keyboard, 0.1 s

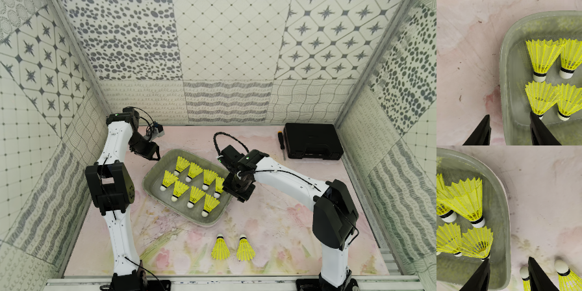R 56 776 400, -17 98 9, 84 19 -51, 41. L -270 766 570, 29 95 13, 84 -19 -51, 42. Camera 878, 0 77 64, 100 0 0

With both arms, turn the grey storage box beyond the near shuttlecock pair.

R> s1
